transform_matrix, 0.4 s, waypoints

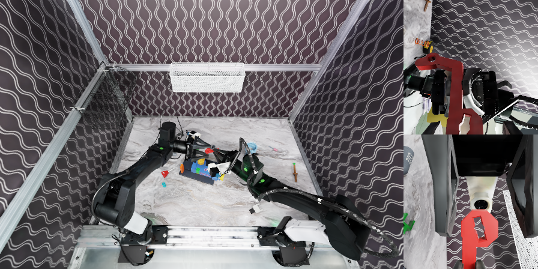R 297 -11 251, 69 72 -11, 29 -13 95, 9. L 289 31 272, -11 -99 -11, 28 -13 95, 51. Camera -104 45 890, 62 1 -79, 1 -100 0
right matrix: -0.665 0.289 0.688 0.297 0.685 -0.130 0.717 -0.011 0.297 0.949 -0.111 0.251; gripper: 0.009
left matrix: 0.954 0.278 -0.111 0.289 -0.076 -0.133 -0.988 0.031 -0.290 0.951 -0.106 0.272; gripper: 0.051

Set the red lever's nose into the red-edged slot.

right matrix: -0.666 0.288 0.689 0.297 0.685 -0.131 0.717 -0.011 0.297 0.949 -0.110 0.251; gripper: 0.000
left matrix: 0.955 0.282 -0.094 0.293 -0.056 -0.138 -0.989 0.030 -0.291 0.950 -0.116 0.267; gripper: 0.050
